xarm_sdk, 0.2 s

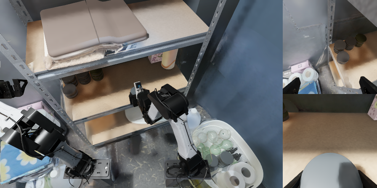R 433 10 365, 88 31 -35, 33 -94 1, 78. L 274 506 661, 84 -1 -55, 1 -100 2, 95. Camera -139 -16 1195, 56 0 -83, 0 -100 0
right.set_servo_cartesian([432.9, 9.7, 364.9, 177.9, -69.2, 21.4])
right.set_gripper_position(703)
left.set_servo_cartesian([273.9, 506.3, 660.5, 177.4, -56.7, 2.6])
left.set_gripper_position(850)

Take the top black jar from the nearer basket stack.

right.set_servo_cartesian([431.0, 16.5, 352.1, 179.6, -69.3, 21.7])
right.set_gripper_position(596)
left.set_servo_cartesian([273.9, 506.2, 660.7, 177.4, -56.8, 2.6])
